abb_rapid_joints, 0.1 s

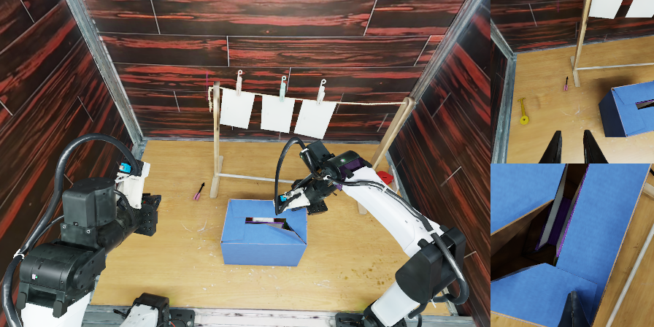R joints 32 97 93 -73 -17 -78, 281 -86 205, 3 37 -93, 94 31 15, 0. L joints -8 49 88 -75 2 0, 194 271 390, 80 -15 -58, -18 -98 1, 23. Camera -101 53 893, 63 2 -78, 3 -100 0
T_ROB_R: MoveAbsJ [32.2,96.7,93.1,-73.0,-17.4,-78.0], vmax, fine, tool0;
T_ROB_R: g_MoveTo 0.0;
T_ROB_L: MoveAbsJ [-8.3,48.6,88.3,-74.7,1.7,0.4], vmax, fine, tool0;
T_ROB_L: g_MoveTo 23.3;

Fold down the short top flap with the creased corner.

T_ROB_R: MoveAbsJ [33.7,95.0,94.8,-74.9,-15.3,-76.2], vmax, fine, tool0;
T_ROB_L: g_MoveTo 24.3;
